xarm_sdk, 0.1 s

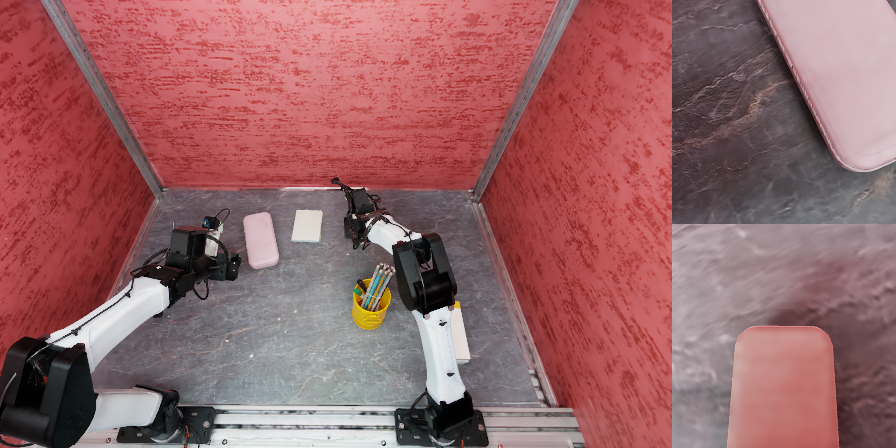R 548 -140 40, 58 3 -81, 6 -100 1, 27. L 364 237 139, 69 -9 -72, -13 -99 -1, 92. Camera -114 -62 882, 63 0 -78, 1 -100 1
right.set_servo_cartesian([548.0, -140.4, 39.6, 179.4, -35.6, 3.7])
right.set_gripper_position(248)
left.set_servo_cartesian([363.5, 236.6, 139.4, -179.4, -44.1, -8.0])
left.set_gripper_position(835)

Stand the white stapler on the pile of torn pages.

right.set_servo_cartesian([551.9, -100.9, 94.4, 180.3, -37.4, 6.1])
right.set_gripper_position(0)
left.set_servo_cartesian([363.4, 236.7, 139.2, -179.4, -44.1, -8.1])
left.set_gripper_position(850)
